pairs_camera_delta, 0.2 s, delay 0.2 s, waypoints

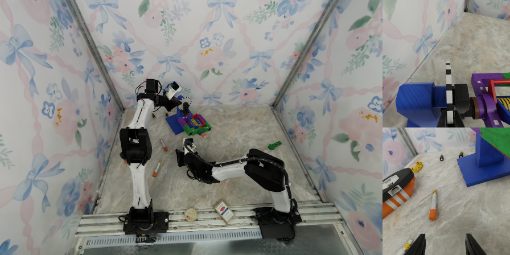R -56 124 860, -49 -43 76, 87 -12 48, 41. L -68 -143 907, 75 -4 66, 51 68 -53, 5. Camera 859, 1 -62 -78

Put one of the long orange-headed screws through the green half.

R: position x=-40 y=+18 z=+23 rotation rx=+0.4 ry=+7.4 rz=-7.0 grip=+1 | L: position x=-1 y=+2 z=+1 rotation rx=-0.3 ry=-0.9 rz=+0.3 grip=-5
